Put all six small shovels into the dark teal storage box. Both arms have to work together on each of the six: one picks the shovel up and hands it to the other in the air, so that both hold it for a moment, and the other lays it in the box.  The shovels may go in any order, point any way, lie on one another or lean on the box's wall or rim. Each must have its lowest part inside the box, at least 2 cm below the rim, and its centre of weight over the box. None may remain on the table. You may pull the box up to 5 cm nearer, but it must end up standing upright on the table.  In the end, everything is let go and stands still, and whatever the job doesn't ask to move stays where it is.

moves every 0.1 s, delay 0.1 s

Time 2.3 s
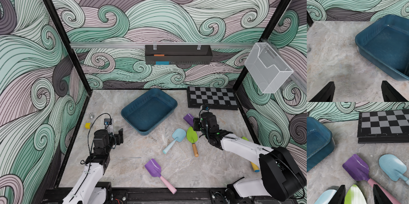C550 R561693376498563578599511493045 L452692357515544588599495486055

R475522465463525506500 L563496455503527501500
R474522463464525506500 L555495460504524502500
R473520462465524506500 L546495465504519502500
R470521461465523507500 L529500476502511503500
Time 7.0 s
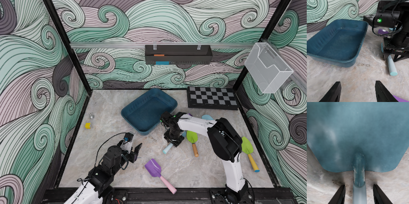C550 R527723350497600494575499434023 L478687339547537580587499450054

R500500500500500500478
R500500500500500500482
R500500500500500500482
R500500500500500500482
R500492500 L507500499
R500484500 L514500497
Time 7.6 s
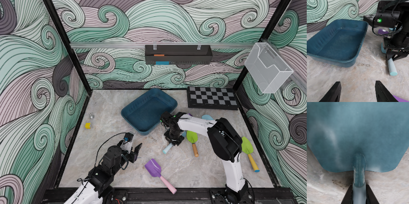C550 R527723350497600494575499434020 L479687338547537580586499449054

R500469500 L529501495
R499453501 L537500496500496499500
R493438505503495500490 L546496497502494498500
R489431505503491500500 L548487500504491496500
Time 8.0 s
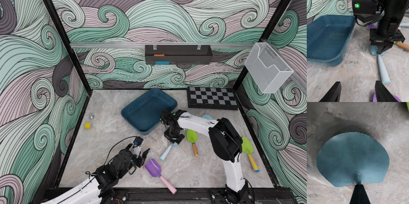C550 R526715352498600494575498434000 L492694332552544573581502441054

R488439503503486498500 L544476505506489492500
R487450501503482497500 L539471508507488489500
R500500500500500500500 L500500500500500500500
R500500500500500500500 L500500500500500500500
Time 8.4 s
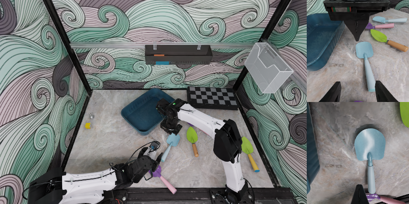C550 R520699355495600501582505443000 L506694330550543575582504442054

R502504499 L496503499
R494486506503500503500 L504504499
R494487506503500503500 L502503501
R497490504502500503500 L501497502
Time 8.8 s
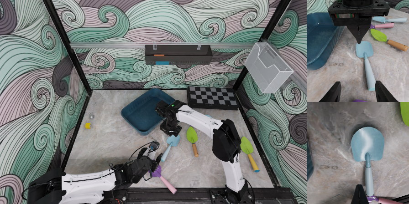C550 R521702354497600498581501442000 L504696330550545574581504442054

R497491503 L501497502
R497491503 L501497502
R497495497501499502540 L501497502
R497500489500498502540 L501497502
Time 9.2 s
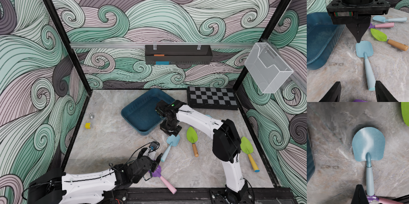C550 R521702354497600499581502442017 L504696330550545574581504442054

R497511475499495501528 L501497502
R498519464497493501505 L501498502
R495526466498493502500
R492530476500494504500
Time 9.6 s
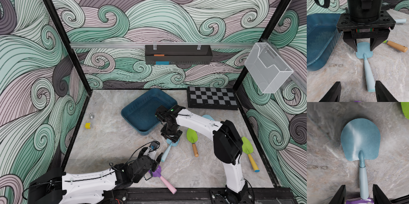C550 R522709345500600494584497446044 L505695330550544574582504442054

R493530490501497505500
R493528498502498505500
R492520502503499505500
R493517501502499504500
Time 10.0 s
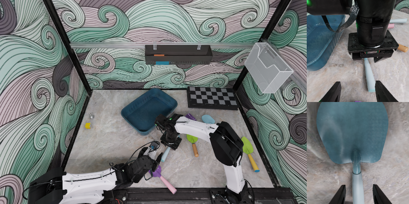C550 R522717343498600495585499448044 L504695330550544574582504443054

R496512499
R497509497
R499508496
R500508495
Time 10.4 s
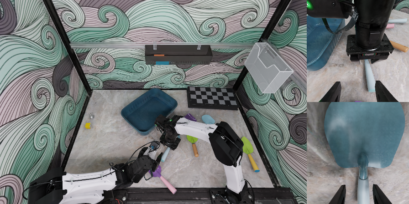C550 R520718344495600497585502448044 L504695330550544574582504443054

R501508494
R501508494
R502507494
R501505496
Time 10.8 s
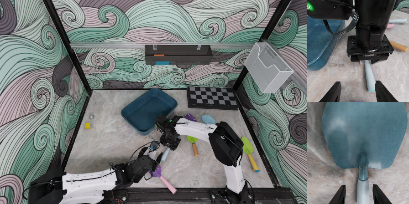C550 R521720343495600496585502448044 L504695330550544574582504443054

R500504497
R500502499
hold
hold
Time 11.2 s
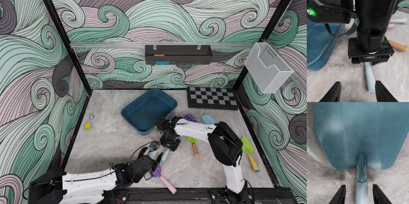C550 R520720343496600496586501448044 L504695330550544574582504443054

hold
R501500500500500499460
R500500500500500499460
R500500500500500500479
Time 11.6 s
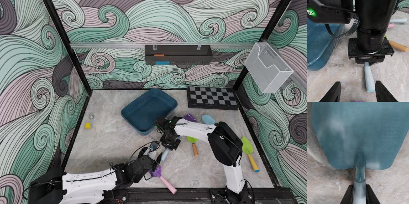C550 R520720343496600496586501448018 L504695330550544574582504443054

R500500500500500500484
R500500500500500500484
R500500500500500499484
R500492500
R500484500
R500467501
